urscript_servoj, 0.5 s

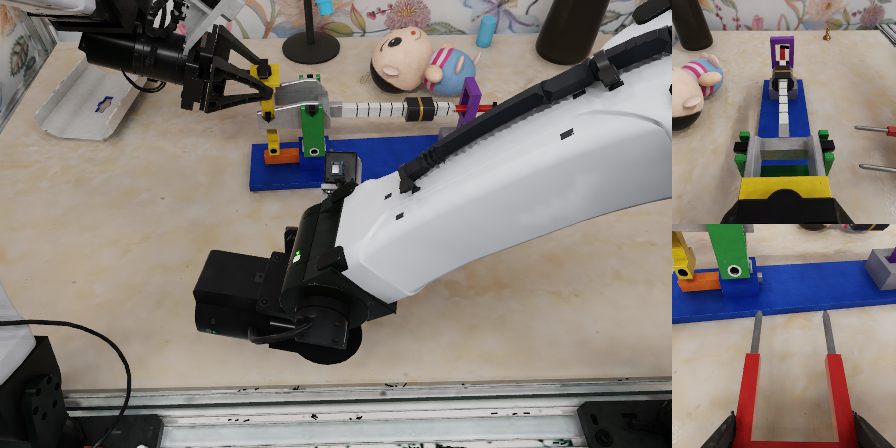R joints 80 115 69 -41 59 83, 207 18 66, 85 -13 -50, -12 -99 5, 66. L joints -4 112 80 -38 69 70, 391 118 152, 5 -94 -34, -100 -5 -1, 43. Camera -111 36 481, 63 -1 -77, -2 -100 -1
servoj([1.3909, 2.0082, 1.2113, -0.7154, 1.0381, 1.4422]) # right
rq_move(75) # right
servoj([-0.0775, 1.9596, 1.3881, -0.6611, 1.2099, 1.2199]) # left
rq_move(137) # left

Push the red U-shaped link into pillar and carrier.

servoj([1.3915, 2.1368, 1.4009, -0.6519, 1.0347, 1.1307]) # right
rq_move(115) # right
rq_move(179) # left
